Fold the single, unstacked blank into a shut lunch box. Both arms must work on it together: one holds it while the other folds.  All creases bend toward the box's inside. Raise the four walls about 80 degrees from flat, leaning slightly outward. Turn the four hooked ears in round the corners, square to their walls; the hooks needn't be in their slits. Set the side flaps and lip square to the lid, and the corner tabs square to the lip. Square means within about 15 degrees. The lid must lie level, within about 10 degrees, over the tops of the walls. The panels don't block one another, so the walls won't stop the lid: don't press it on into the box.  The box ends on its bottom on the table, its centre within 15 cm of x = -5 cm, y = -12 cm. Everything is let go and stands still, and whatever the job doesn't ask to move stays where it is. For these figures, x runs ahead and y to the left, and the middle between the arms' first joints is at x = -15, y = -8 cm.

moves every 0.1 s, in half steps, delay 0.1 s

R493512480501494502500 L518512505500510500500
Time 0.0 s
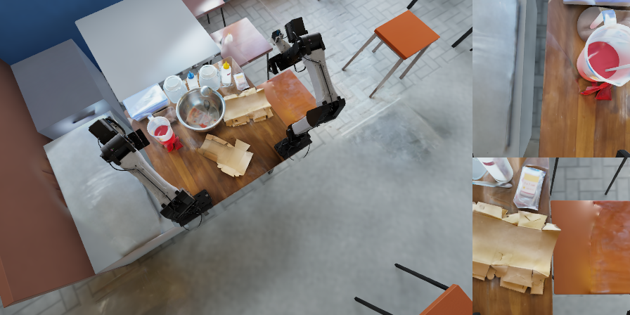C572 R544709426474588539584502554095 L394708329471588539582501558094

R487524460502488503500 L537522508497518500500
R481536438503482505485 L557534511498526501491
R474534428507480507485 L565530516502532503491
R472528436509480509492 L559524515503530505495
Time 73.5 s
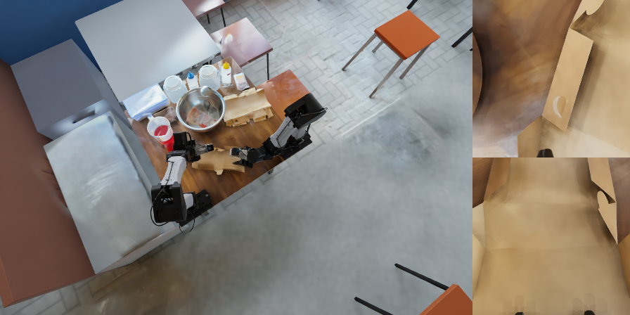C572 R495782337422562504507501600041 L450772350525585547521543412000

R510512503503498493500 L539536468474462462500
R510512503504498495500 L530530474478470469500
R510512503504498495500 L528526481481472472500
R510512503504498495500 L524524486483474473500
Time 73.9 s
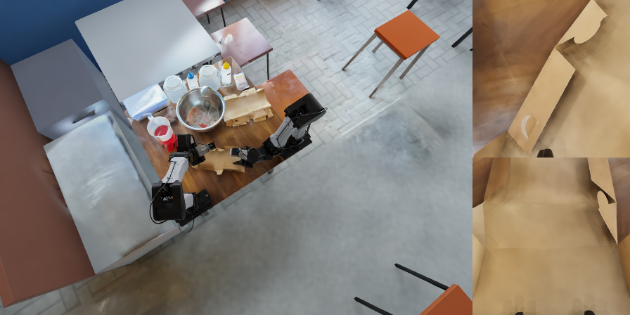C572 R495782337422562504507501600041 L454776346529586542542528414000

R510512503503498493500 L525524487484474474500
R510512503503498493500 L520520486488482479500
R510512503503498493500 L519520489486478476500
R510512503504498495500 L519522492485474471500
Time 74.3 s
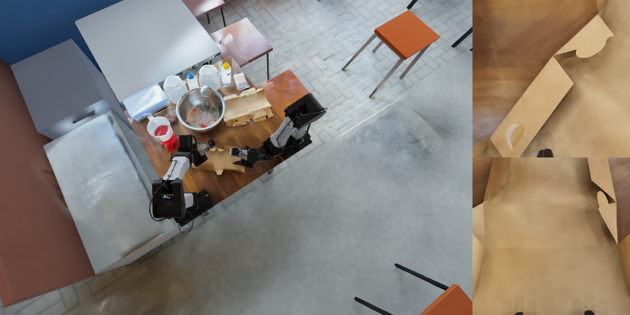C572 R495782337422562504507501600041 L457778345532586540554518418000

R510512503504498495500 L516520491486480476500
R510512503504498495500 L513518491489484481500
R510512503503498493500 L513514494494488485500
R510512503503498493500 L510512493496494488500
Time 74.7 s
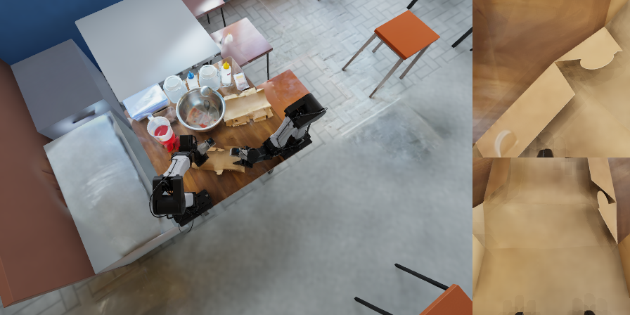C572 R495782337422562504507501600041 L458779345535585539564508423000

R510512503504498495500 L509512491496496491500
R510512503504498495500 L508512490497500492500
R510512503504498495500 L508512490498500494500
R510512503503498493500 L506512491
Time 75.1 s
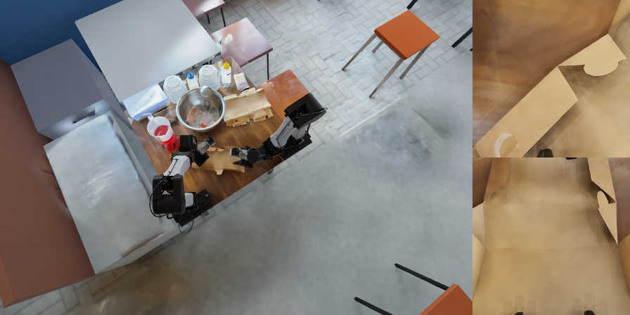C572 R495782337422562504507501600041 L459780345537584539566506425000

R510512503503498493500 L506510491
R510512503504498495500 L504504495
R510512503504498495500
R510512503504498495500
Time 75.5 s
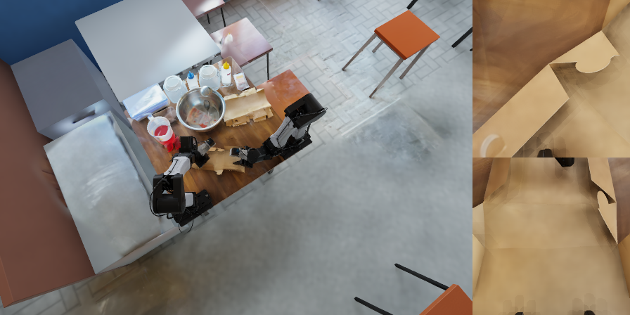C572 R495782337422562504507501600041 L460781344539584538566504425000

R510512503503498493500
R510512503503498493500
R510512503503498493500 L499500508
R510512503504498495500 L499500516
R510512503504498495500 L500500517
R510512503504498495500 L499496516
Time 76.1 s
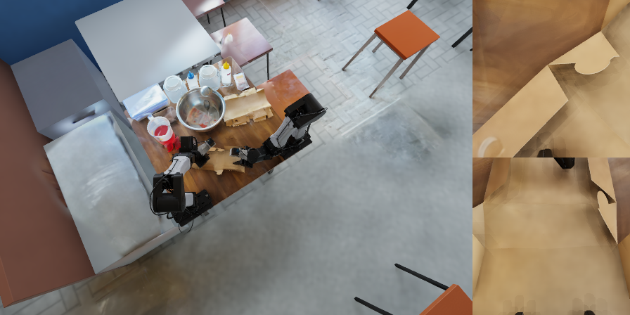C572 R495782337422562504507501600041 L460781345539584538566503425000

R510512503503498493500 L498494514
R510512503503498493500 L498490514
R510512503504498495500 L499486516
R510512503504498495500 L499482516
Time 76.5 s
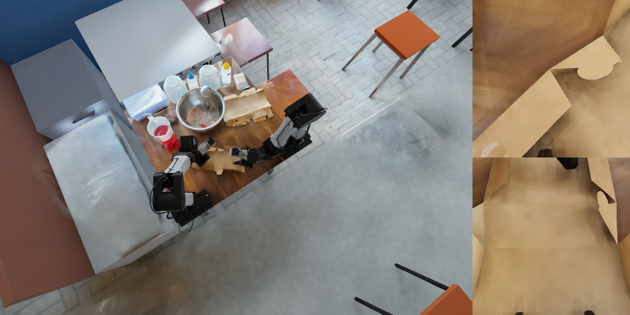C572 R495782337422562504507501600041 L460781345540583538566503425000

R510512503504498495500 L499480520
R510512503503498493500 L499478523
R510512503503498493500 L498480526
R510512503503498493500 L499484527
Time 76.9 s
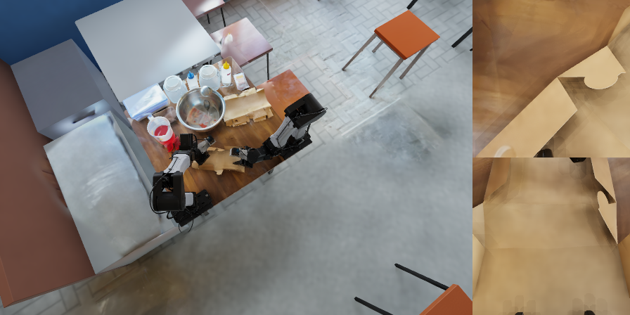C572 R495782337422562505507501600041 L460779347540583539566503425000

R510512503504498495500 L499490523
R510512503504498495500 L499492520
R510510503504498495500 L499494523
R510512503503498493500 L498494526
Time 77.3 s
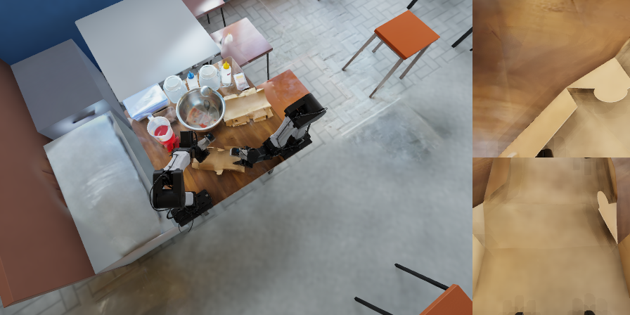C572 R495782337422562505507501600041 L460778350540583539566503425000

R510512503503498493500 L498494521
R510512503504498495500 L499492516
R510512503504498495500 L499492513
R510512503504498495500 L498492511
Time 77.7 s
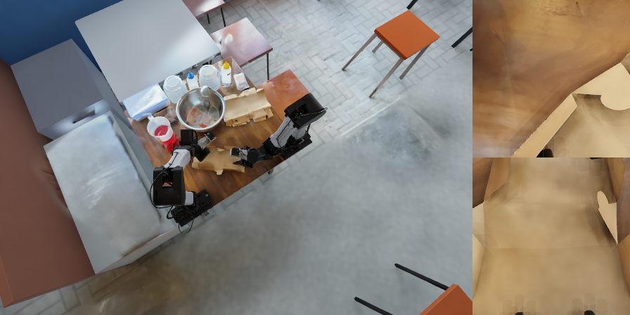C572 R495782337422562505507501600041 L461778351540583538566502425000

R510512503503498493500 L496492512
R510512503503498493500 L496492512
R510512503503498493500 L497494510
R510512503504498495500 L498498504
R510510503504498495500
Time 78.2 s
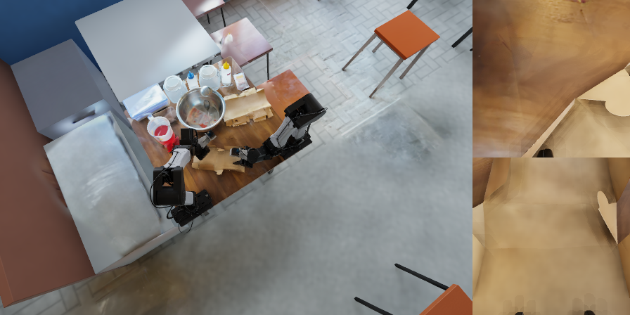C572 R495782337422562505507501600041 L460777353539583539566504425000

R510512503504498495500
R510512503503498493500
R510512503503498493500
R510512503503498493500
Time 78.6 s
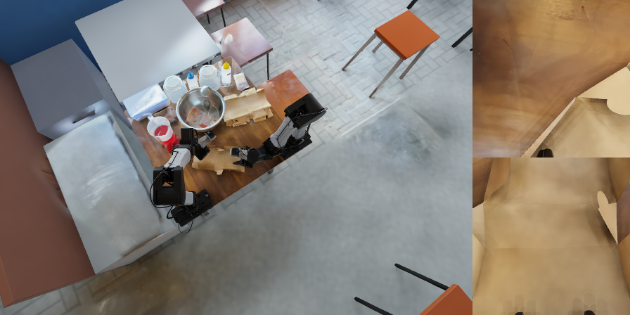C572 R495782337422562505507501600041 L460778353538584539567504425000

R510512503504498495500
R510512503504498495500 L500496486
R510512503504498495500 L498492470
R510512503503498493500 L508494465494496495500
R510512503503498493500 L519500465486490490500
R510512503504498495500 L535514466476482483500
R510512503504498495500 L544518465471478479500
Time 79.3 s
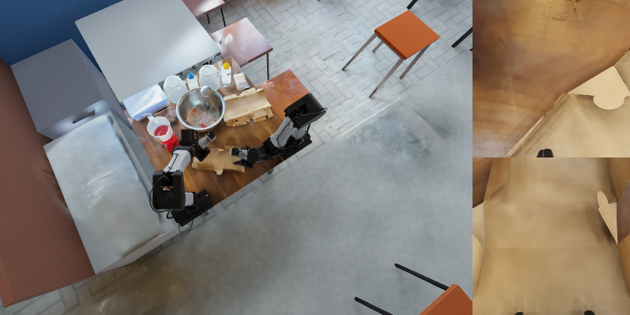C572 R495782337422562505507501600041 L462776350539584537569500427000

R510512503504498495500 L533518470476480483500
R510512503503498493500 L531518471473480482500
R510512503503498493500 L529518472476480483500
R510512503503498493500 L529516472476482483500
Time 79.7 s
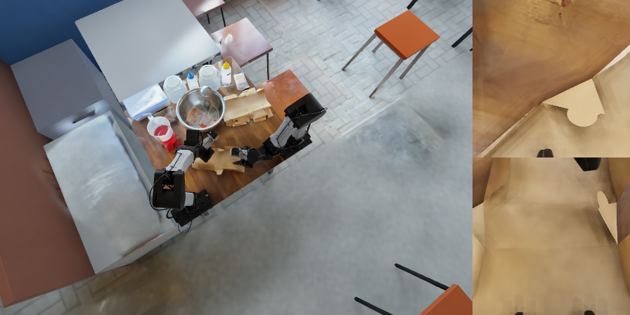C572 R495782337422562505507501600041 L467778347542585532575487435000

R510512503504498495500 L526512477480486485500
R510510503504498495500 L521512478481486484500
R510512503504498495500 L520512479480486485500
R510512503503498493500 L521510481479484483500
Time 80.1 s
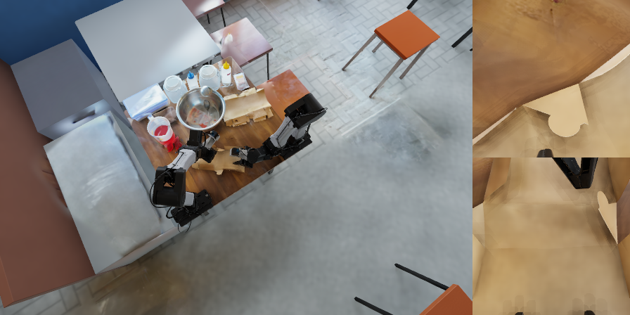C572 R495782337422562505507501600041 L470779346544585528579478443000

R510512503503498493500 L519508482482488485500
R510512503503498493500 L519504485486490488500
R510512503504498495500 L518502487489492488500
R510512503504498495500 L514502488491496491500
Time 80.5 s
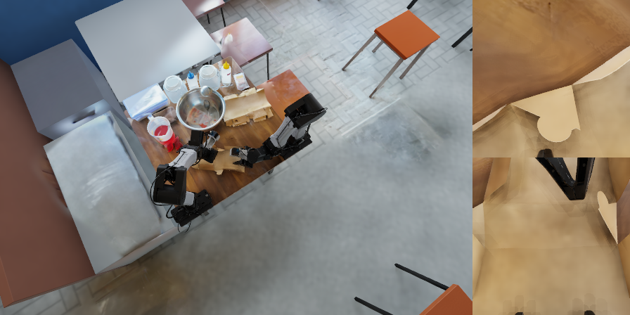C572 R495782337422562505507501600041 L472780344546585525581471449000

R510512503504498495500 L510504490494498492500
R510512503503498493500 L507502493497500495500
R510512503503498493500 L507502493
R510512503503498493500 L505500494
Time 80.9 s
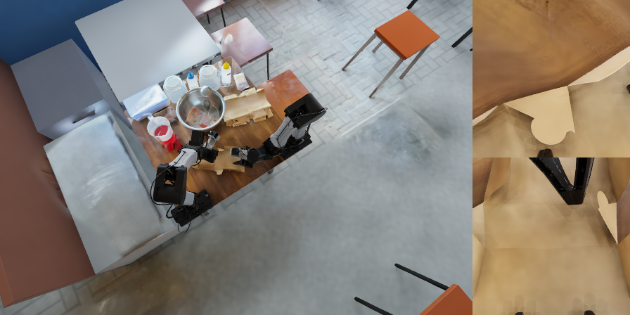C572 R495782337422562505507501600041 L473780344547585524581469451000

R510512503504498495500 L505502494
R510512503504498495500 L504502495
R510512503504498495500 L503502493
R510512503503498493500 L501502494
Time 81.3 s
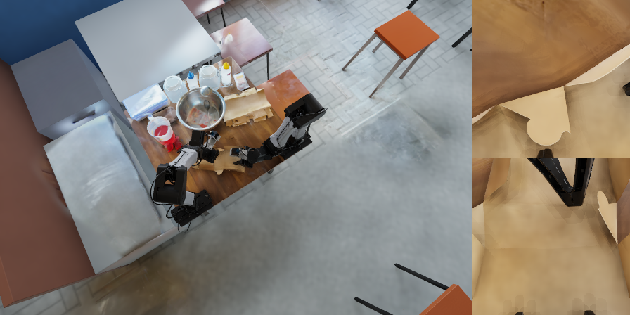C572 R495782337422562505507501600041 L474780344548584523581467451000

R510512503503498493500 L499504496
R510512503503498493500 L499504496
R510512503504498495500
R510512503504498495500
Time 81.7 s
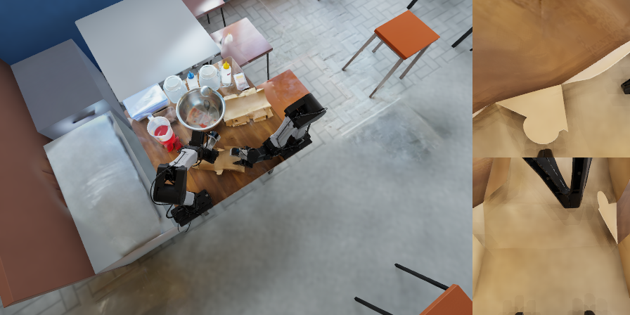C572 R495782337422562505507501600041 L474780343549584523581467451000

R510512503504498495500
R510512503503498493500
R510512503503498493500 L503498508
R510512503504498495500 L506498515
R510512503504498495500 L507490524
R510512503504498495500 L510480535
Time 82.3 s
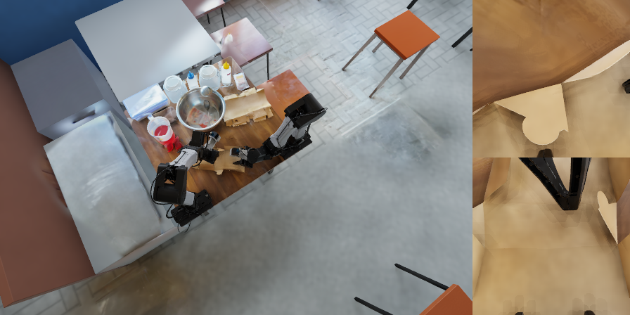C572 R495782337422562505507501600041 L474781343549585521580466451000

R510512503503498493500 L508472539
R510512503503498493500 L507476531
R510512503504498495500 L505486521
R510512503504498495500 L505490518
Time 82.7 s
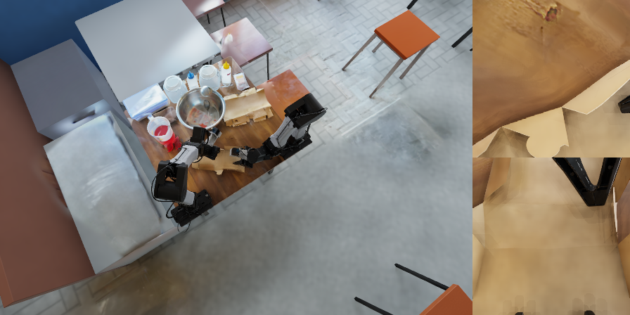C572 R495782337422562505507501600041 L475778348549584524580467450000

R510512503504498495500 L504490519
R510512503503498493500 L503490518
R510512503503498493500 L501490512
R510512503503498493500 L500492507
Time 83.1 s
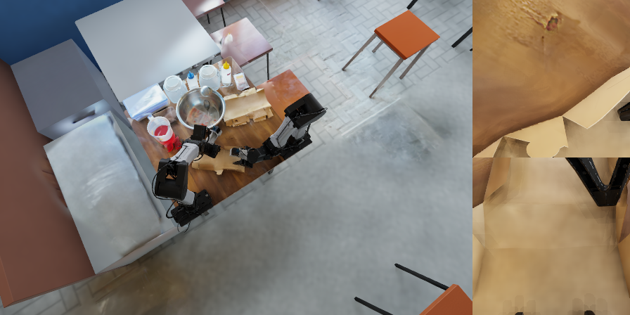C572 R495782337422562505507501600041 L476777349549584523580467450000

R510510503504498495500 L500494507
R510510503504498495500 L501492509
R510512503504498495500 L501492509
R510512503503498493500 L500494507
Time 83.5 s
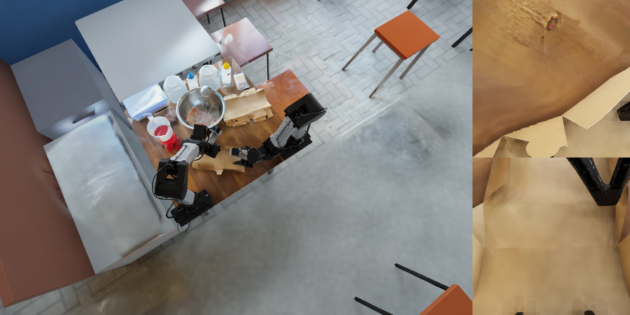C572 R495782337422562505507501600041 L476777349549584523580467451000

R510512503503498493500 L500498503
R510512503503498493500
R510512503504498495500
R510512503504498495500
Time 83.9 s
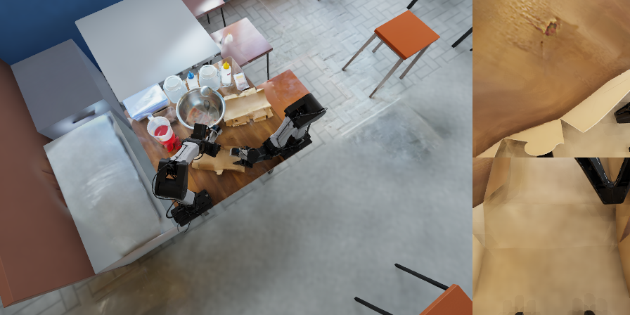C572 R495782337422562505507501600041 L476776350549584523580466451000

R510512503504498495500
R510512503503498493500
R510512503503498493500
R510512503503498493500
R510512503504498495500 L497496492
R510512503504498495500 L494492485
R510512503504498495500 L491480467498496501500
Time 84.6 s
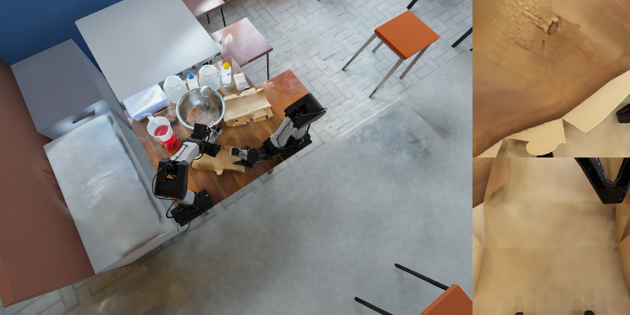C572 R495782337422562505507501600041 L476777350548585522581467451000

R510512503503498493500 L487468450500490503500
R510512503503498493500 L485460430499486506500
R510512503503498493500 L482462415495482506500
R510512503504498495500 L482474422490484507500
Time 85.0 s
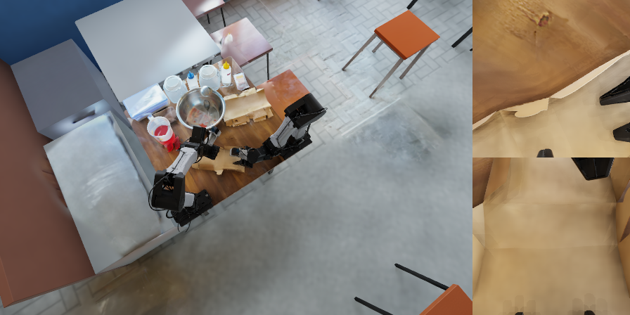C572 R495782337422562505507501600041 L475770344547584527583469453000

R510510503504498495500 L479482417489482508500
R510512503504498495500 L479486410487482509500
R510512503503498493500 L477486404487482509500
R510512503503498493500 L477488401487480509500
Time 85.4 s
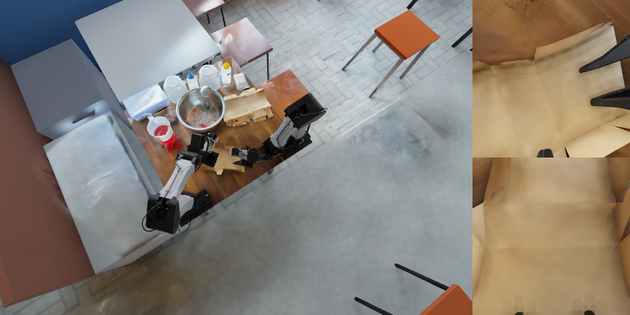C572 R495782337422562505507501600041 L474763334543585530586471459000

R510512503503498493500 L477496397485480510500
R510512503504498495500 L477506397484480511500
R510512503504498495500 L478534403484478511500
R510512503504498495500 L482560412485474513500
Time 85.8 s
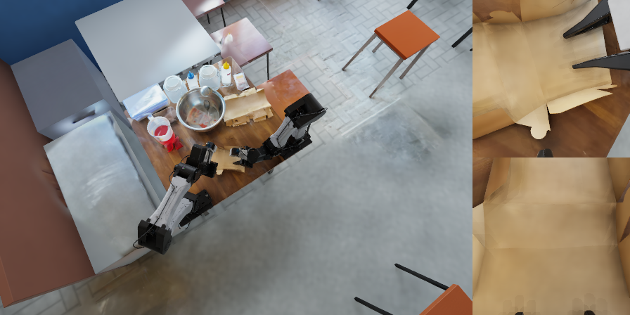C572 R495782337422562505507501600041 L473758320539586532589473464000

R510512503503498493500 L483570427485474513500
R510512503503498493500 L487572460489470512500
R510512503503498493500 L490568492494468512500
R510512503504498495500 L494564509499470508500
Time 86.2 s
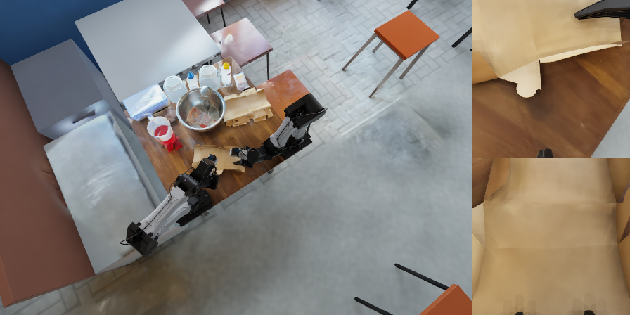C572 R495782337422562505507501600041 L473767308533591527592476470000

R510512503504498495500 L499548516501476504500
R510510503504498495500 L502536520506478501500
R510512503503498493500 L505530521506482501500
R510512503503498493500 L504530519507484503500
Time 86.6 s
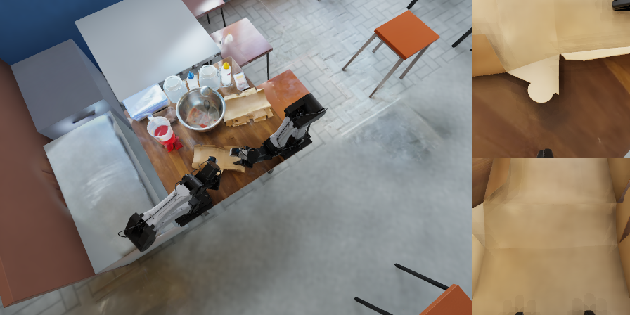C572 R495782337422562505507501600041 L473775309526593527596479481000

R510512503503498493500 L501528516505486504500
R510512503504498495500 L500524514504488502500
R510512503504498495500 L499522516504490502500
R510512503504498495500 L498524514504490502500
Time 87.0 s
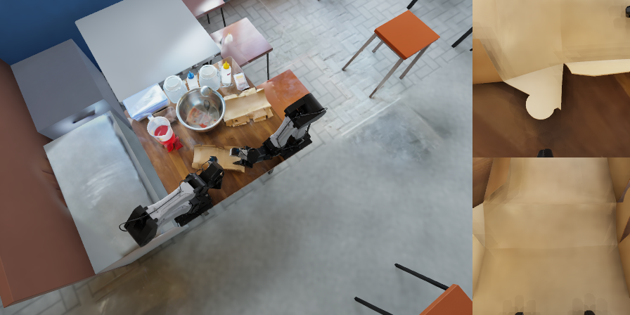C572 R495782337422562505507501600041 L475778310523593528597480486000

R510512503503498493500 L497524510504492502500
R510512503503498493500 L496518508506494501500
R510512503503498493500 L495512506506496501500
R510512503504498495500 L493510505
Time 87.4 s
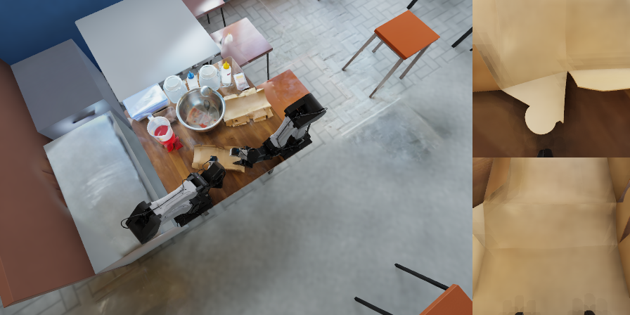C572 R495782337422562505507501600041 L475780311522593529597481488000

R510512503504498495500 L492510503
R510512503504498495500 L491510501
R510512503503498493500 L490510500
R510512503503498493500 L492508499
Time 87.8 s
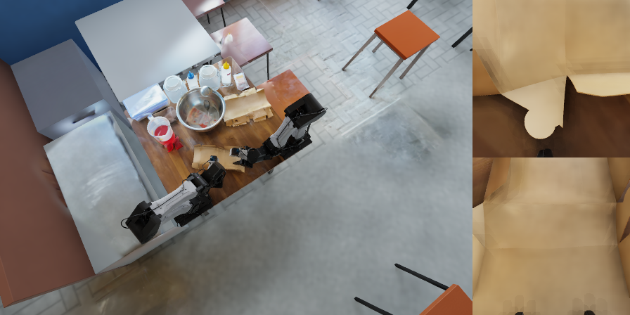C572 R495782337422562505507501600041 L475781311521593530598481488000

R510512503503498493500 L496504501
R510512503504498495500
R510510503504498495500
R510512503504498495500
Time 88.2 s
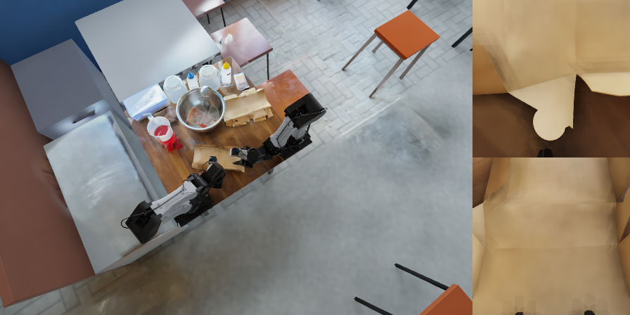C572 R495782337422562505507501600041 L474781312520593531598482489000

R510512503503498493500
R510512503503498493500
R510512503503498493500 L500502507
R510512503504498495500 L500502517500498500500
R510512503504498495500 L503498518
R510512503504498495500 L503494515
R510512503503498493500 L506484515
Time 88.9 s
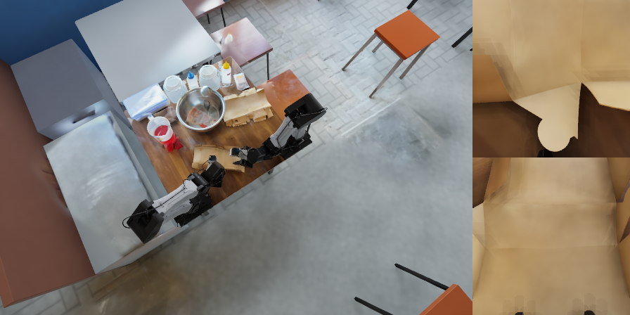C572 R495782337422562505507501600041 L474782313519593531598483491000

R510512503503498493500 L507478517
R510512503503498493500 L509472523
R510512503504498495500 L510468525
R510512503504498495500 L507472524
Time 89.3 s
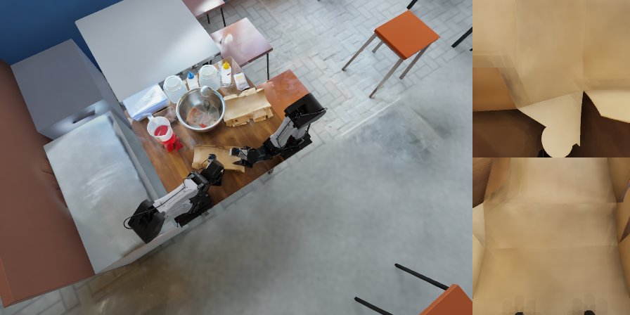C572 R495782337422562505507501600041 L473780315519593532598483491000

R510512503504498495500 L508478521
R510512503503498493500 L507482520498506497500
R510512503503498493500 L507484520498506497500
R510512503503498493500 L509484523499504496500
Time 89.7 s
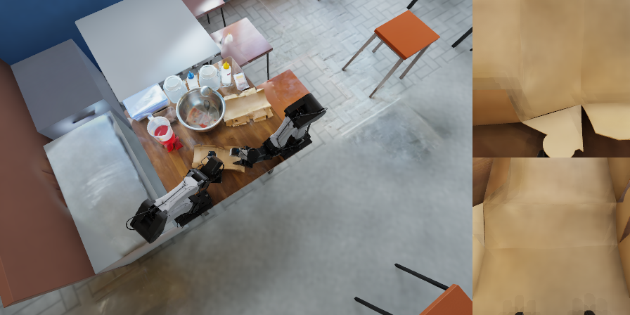C572 R495782337422562505507501600041 L473779318518593531598483492000

R510512503504498495500 L509484520500506497500
R510512503504498495500 L513484518502506496500
R510512503504498495500 L513482515504506495500
R510512503503498493500 L514482512503504493500
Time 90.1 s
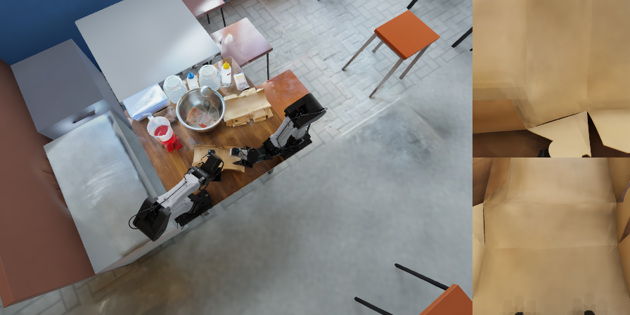C572 R495782337422562505507501600041 L472780319517594529598484492000

R510512503503498493500 L514482512503504493500
R510512503503498493500 L512482514503504493500
R510512503504498495500 L510486510504502495500
R510510503504498495500 L506492505
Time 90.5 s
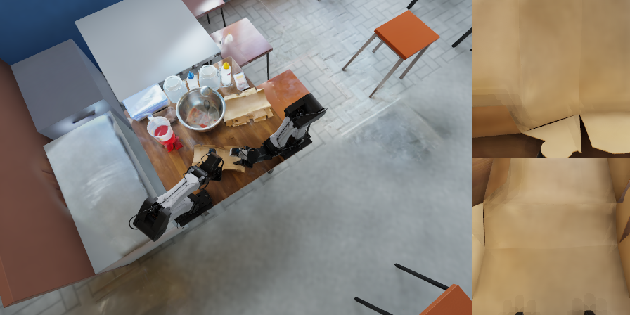C572 R495782337422562505507501600041 L473778320520593530598483491000

R510512503504498495500
R510512503503498493500
R510512503503498493500 L504494492
R510512503503498493500 L503490483
R510512503504498495500 L495474482495500503500
